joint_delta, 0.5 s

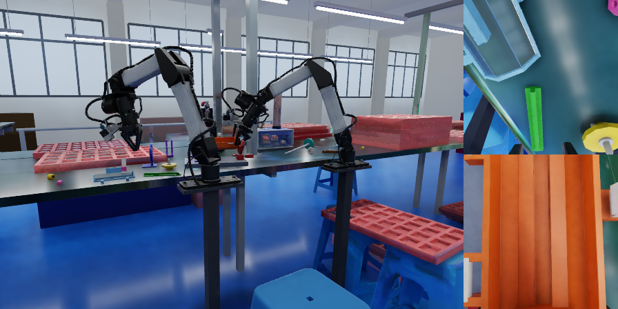R joints 48 111 82 -28 -1 -29, 324 58 106, 35 42 -83, 93 -28 25, 68. L joints 39 112 93 -79 4 -31, 272 511 111, -5 -14 -99, 94 -34 0, 25. Camera -882 649 288, 89 -42 -18, -43 -90 0

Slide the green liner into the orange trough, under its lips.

R500500500500500500460 L506520464495519499501
